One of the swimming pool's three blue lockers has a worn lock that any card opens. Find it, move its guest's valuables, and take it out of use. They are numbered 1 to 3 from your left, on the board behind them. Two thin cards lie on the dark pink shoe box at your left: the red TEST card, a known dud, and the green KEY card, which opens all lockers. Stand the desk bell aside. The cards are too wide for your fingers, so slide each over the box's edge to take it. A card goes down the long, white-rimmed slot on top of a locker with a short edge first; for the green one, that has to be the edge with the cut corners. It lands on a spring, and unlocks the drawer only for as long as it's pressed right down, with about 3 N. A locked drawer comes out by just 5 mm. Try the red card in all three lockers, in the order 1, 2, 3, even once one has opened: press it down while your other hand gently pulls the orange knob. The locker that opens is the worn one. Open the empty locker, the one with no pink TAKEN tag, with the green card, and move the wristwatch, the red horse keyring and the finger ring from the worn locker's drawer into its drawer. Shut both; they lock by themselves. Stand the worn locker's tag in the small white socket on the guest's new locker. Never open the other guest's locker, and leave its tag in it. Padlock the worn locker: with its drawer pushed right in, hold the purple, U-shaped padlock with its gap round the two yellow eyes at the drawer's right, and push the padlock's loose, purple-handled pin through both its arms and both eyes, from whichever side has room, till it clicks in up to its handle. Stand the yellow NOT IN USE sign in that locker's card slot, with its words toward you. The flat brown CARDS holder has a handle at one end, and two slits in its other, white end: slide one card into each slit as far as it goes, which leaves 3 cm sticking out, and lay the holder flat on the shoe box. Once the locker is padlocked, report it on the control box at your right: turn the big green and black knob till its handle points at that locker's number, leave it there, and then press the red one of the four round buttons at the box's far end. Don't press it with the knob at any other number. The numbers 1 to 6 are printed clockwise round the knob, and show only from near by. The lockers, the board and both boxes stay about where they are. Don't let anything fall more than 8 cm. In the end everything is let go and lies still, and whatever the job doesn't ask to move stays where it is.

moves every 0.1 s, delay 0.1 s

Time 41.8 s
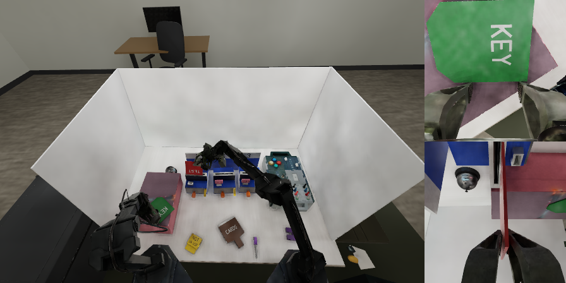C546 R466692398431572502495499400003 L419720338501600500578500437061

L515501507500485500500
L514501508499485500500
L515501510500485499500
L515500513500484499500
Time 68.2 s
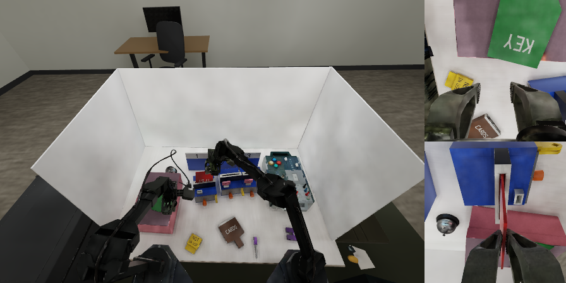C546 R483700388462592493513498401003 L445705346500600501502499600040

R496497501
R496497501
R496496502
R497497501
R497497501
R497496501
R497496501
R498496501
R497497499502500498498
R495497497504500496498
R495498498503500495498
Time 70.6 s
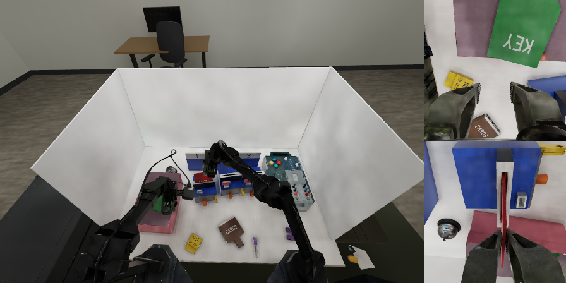C546 R480701389468595498512502401007 L445705346500600501502499600039

R502504496499500499510
R503503494
R503501495
R502499498
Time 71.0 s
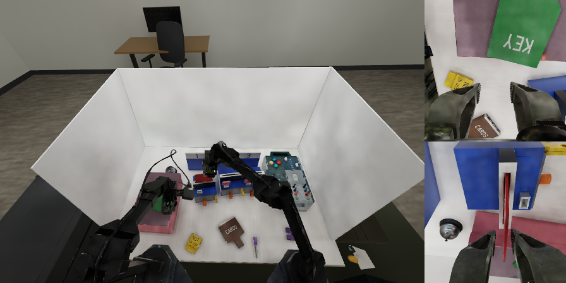C546 R481703388468595498511502401016 L445705346500600501502499600039

R501498498
R500497499
R500497500
R498498500499499507500
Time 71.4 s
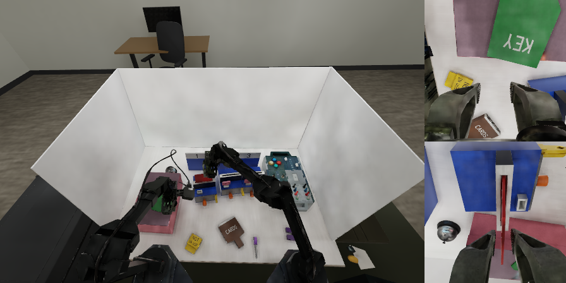C546 R481703388469595497512501401016 L445705346500600501502499600039

R495499500498499514500
R495498501498501519500
R495496503497502521500
R494496502497502521500
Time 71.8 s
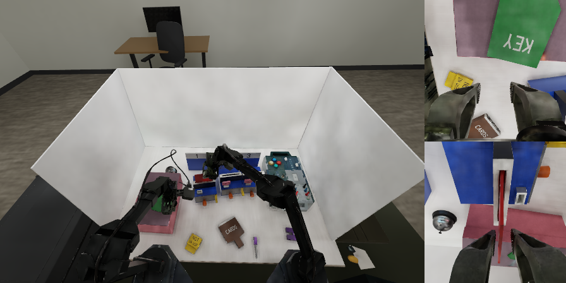C546 R479705387452587493514500401016 L445705346500600501502499600039

R493496500497501521500
R494495500498501514500
R497495502499502507500
R498494501500501503500
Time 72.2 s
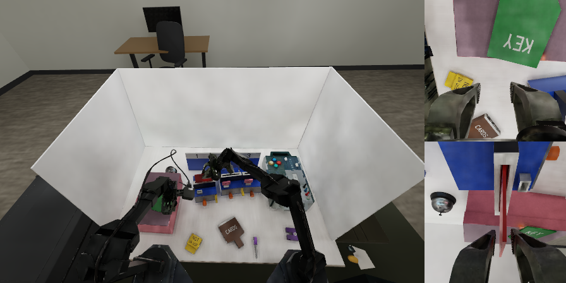C546 R478705387437578491513499401016 L445705346500600501502499600039

R498495500
R499495500
R499494500
R499496500
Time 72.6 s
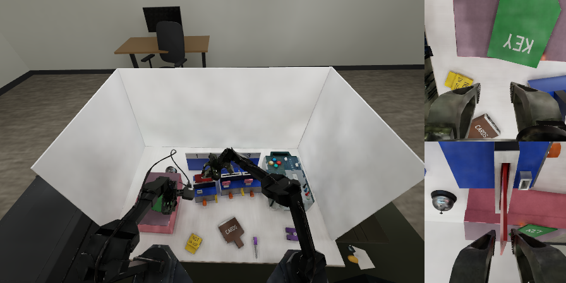C546 R477704387437577492513500401016 L445705346500600501502499600039

R500498501
R500499500
hold
R501502500499500499500
R504506500497500498500
R503505500497500499500
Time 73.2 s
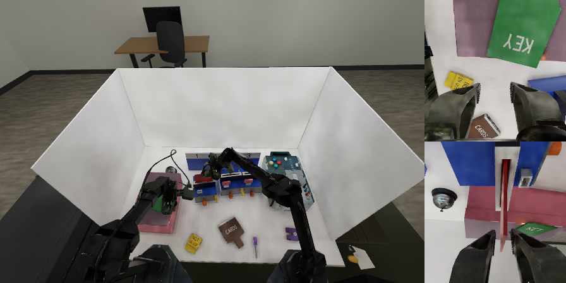C546 R478704387437577491513499401016 L445705346500600501502499600039

R501504501
R501505503
R500505502
R500504503
R500504503
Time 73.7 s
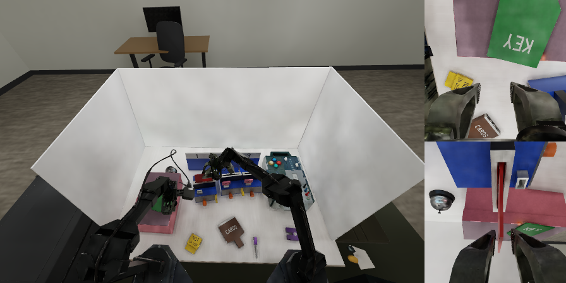C546 R478703387437577490514498401016 L445705346500600501502499600039

R499504502499500499484
R499506500499500499484
R500504500499500499495
R500504499
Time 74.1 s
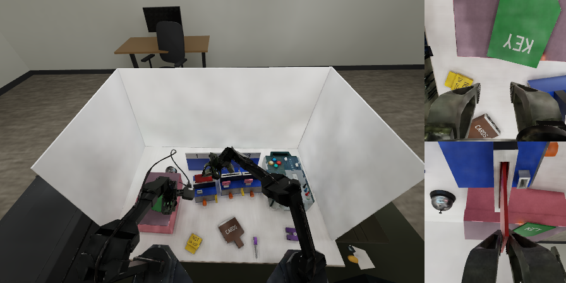C546 R478704387437577490513498401003 L445705346500600501502499600039

R500503499
R501502500
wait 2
R499499499501500500498
R499496499503500501498
R499492499
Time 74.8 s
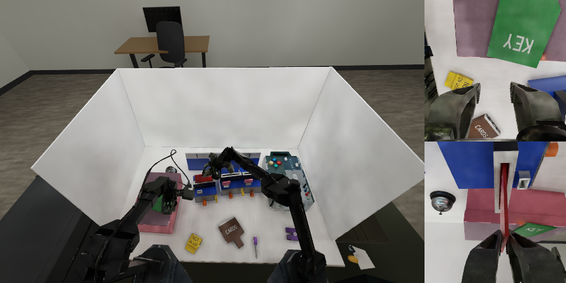C546 R478704387437577490513497401003 L445705346500600501502499600039

R500488500
R499484500
R500480500
R499475500
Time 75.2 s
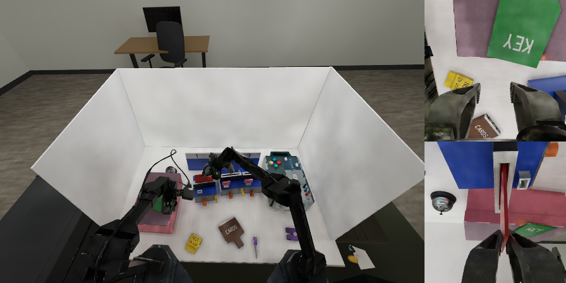C546 R478704387437577490512497401003 L445705346500600501502499600039

R499472500
R499469500
R499466501503500502498
R499466500
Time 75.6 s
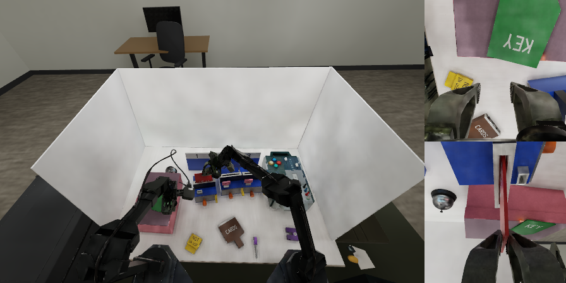C546 R478701387438578490512497401003 L445705346500600501502499600039

R499465500503500502498
R500465500503500502498
R500466499502500502498
R501470500503500502498
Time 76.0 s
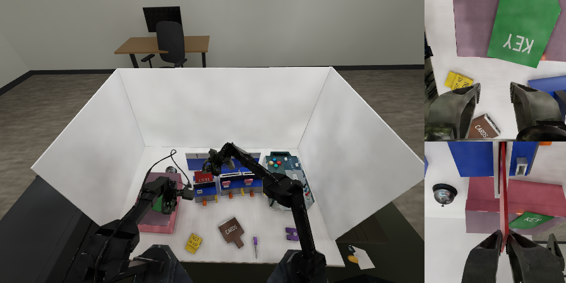C546 R478695387438578490512497401003 L445705346500600501502499600039

R500474499503500502498
R499477499
R499479499
R499480499
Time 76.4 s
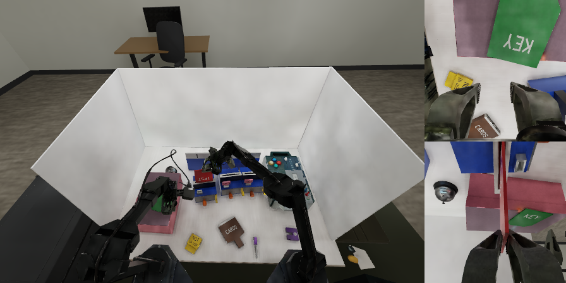C546 R478693387438578490512498401003 L445705346500600501502499600039

R499480499
R499480499
R499481499
R499485500
R498492500
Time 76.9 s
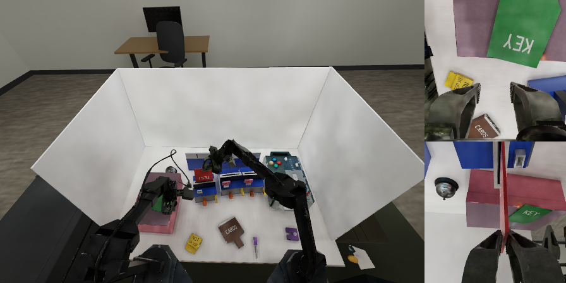C546 R479689387437577491513499401003 L445705346500600501502499600039

R498496500
R499497500
hold
hold
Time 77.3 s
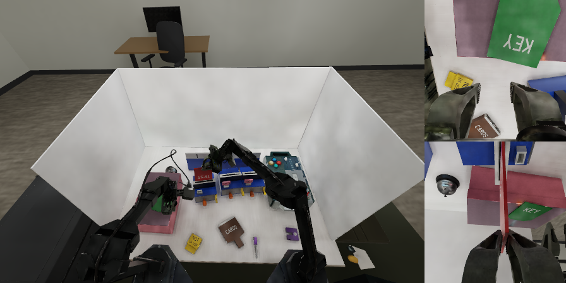C546 R478688387437577492512500401003 L445705346500600501502499600039

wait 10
R514494499500499499498 L509501512499500500500
R527487497501497499498 L518502522498500500500
R539485497502497499498 L525502530497500500500
R546493499500498498498 L527501532
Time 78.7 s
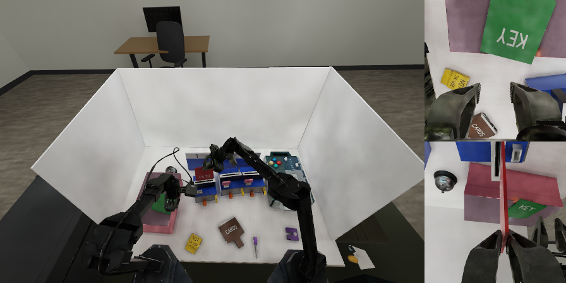C546 R483683385437577491516502401003 L450706352499600498501502600039

R549501501499499497498 L527501532499499500500
R548505499498499497498 L527501532500498500500
R533506499498500497498 L518500521
R533506499497500498498 L517499522501498500500
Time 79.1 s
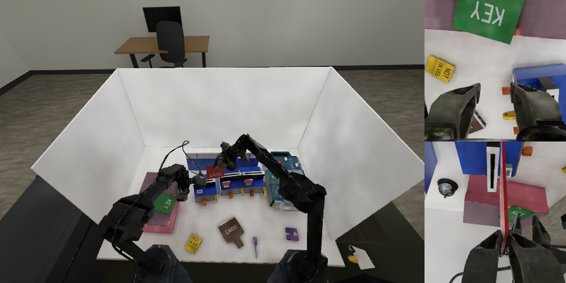C546 R498681385438578491517502402003 L459707361499600496500504600039

R538508497497499498498 L521499527501497500500
R545507497497499498498 L525499532501497500500
R535507500498501498498 L518498522
R534507499497501498498 L517498522502498499500
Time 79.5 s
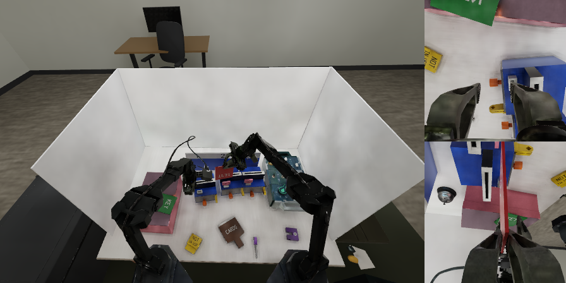C546 R509681385440579490518501402003 L466708370498600496496504600039

R537508496497499498498 L520497527503496499500
R544507497497500499498 L526498531503495499500
R535508500497501499498 L519497521502497499500
R535509499497501499498 L518497521503497499500
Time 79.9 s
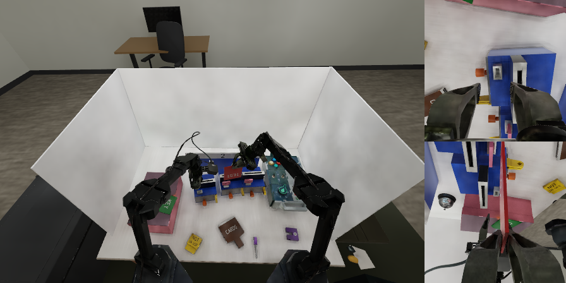C546 R521681384440579489518500402003 L473709378499600497491503600039

R537508496 L520499526503496499500
R544508495 L524499531504496499500
R534508498497502499498 L518497521503498499500
R534508498497502500498 L509504512503499499500
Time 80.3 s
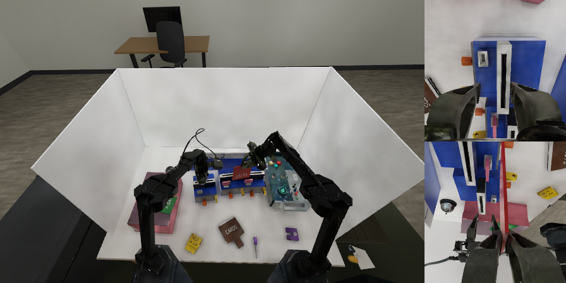C546 R532681384440579489518500402003 L479711386500600498487502599039

R536508496497501500498 L505510507
R544508496497502500498 L505515507503499499500
R534509498497502500498 L504510504
R533509496497502500498 L502508501
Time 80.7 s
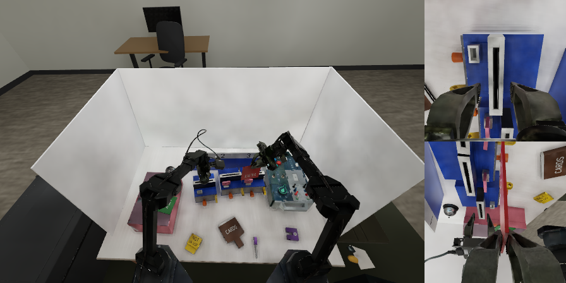C546 R543680383440579490516500401003 L480716388500600500486500599039

R535508495497501501498 L501509500
R543508495497502501498 L501511500
R534509496497503501498 L501506499
R534509496497503501498 L501505499
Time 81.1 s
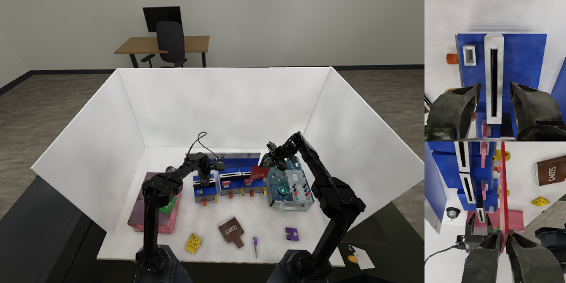C546 R555680383438578492514501401003 L480720388500600500486500599039

R535508495498502502498 L501507500
R543508495498502502498 L501509499
R533508496497503501498 L500505499
R517508496497501501498
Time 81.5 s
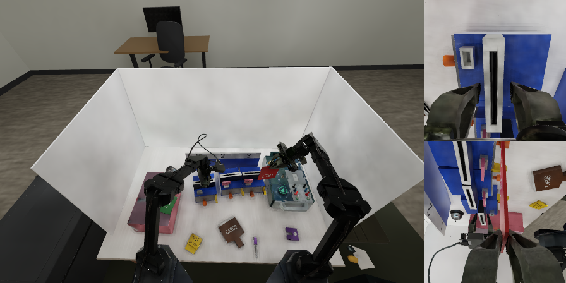C546 R566680382437578494512502401003 L481724388500600500486500599039

R505508496497500501498 L501497500
R502508497 L501497499
R502508497 L501496500
R502508497 L501496500501500500470
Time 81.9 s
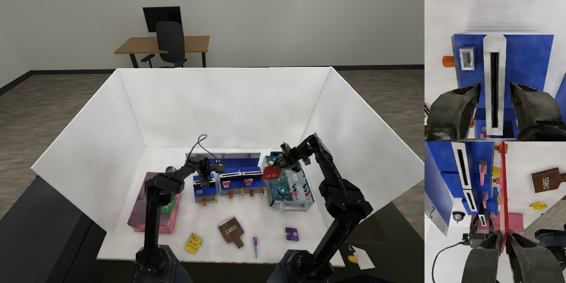C546 R567680382437578493512502401003 L481724388500600500486500599039

R502508498 L501495501501500500470
R501507498 L501496501501500500483
R502505499 L500496501501500499488
R502505500 L500496501501500500488
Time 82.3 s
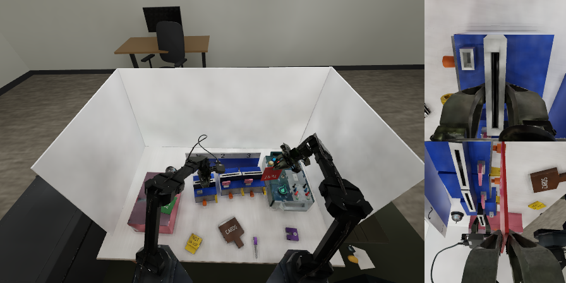C546 R566681381437577492513500401003 L481725388500600500486500599022

R501503500 L501496501500500500488
L500497501
L500497501
L501491502
